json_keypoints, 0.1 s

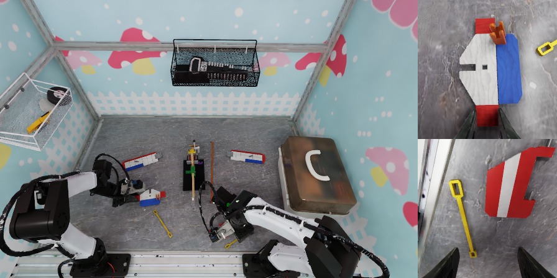R 121 -192 43, 4 -7 -100, 87 50 0, 68. L 252 234 14, 11 -57 -82, -99 -17 -1, 25. Camera -117 -75 883, 63 -1 -78, 0 -100 1
{"right": {"points": [115.9, -183.4, 162.4, 83.0, -213.6, 42.6, 159.0, -169.8, 42.9]}, "left": {"points": [239.3, 302.3, 112.1, 229.7, 230.5, 13.8, 274.1, 238.1, 14.2]}}

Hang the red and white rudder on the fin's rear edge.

{"right": {"points": [119.3, -161.1, 167.5, 84.4, -188.6, 47.6, 163.3, -148.3, 48.1]}, "left": {"points": [239.2, 302.3, 112.2, 235.6, 231.5, 13.9, 268.5, 237.2, 14.3]}}
